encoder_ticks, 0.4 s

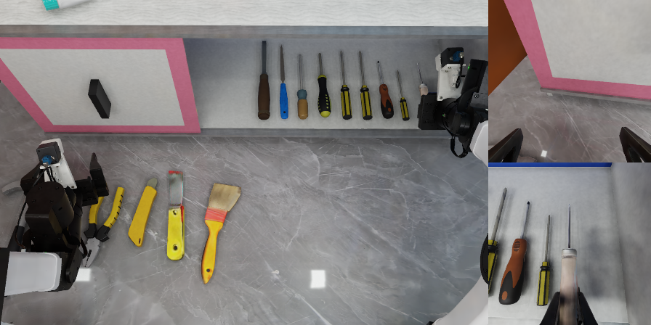R joints -12 108 72 -12 -9 -9, 488 -378 93, 66 2 -75, 2 -100 -1, 17. L joints -1 90 15 58 -13 -2, 361 339 84, 92 22 -34, 20 -98 -7, 96. Camera -1 -9 879, 42 1 -91, 0 -100 -1
1916,3276,2869,1907,1948,1943,17,2036,3073,2214,2706,1899,2030,96

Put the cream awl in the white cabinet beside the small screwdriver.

1916,3337,2896,1948,1955,1941,0,2036,3073,2214,2706,1899,2030,96
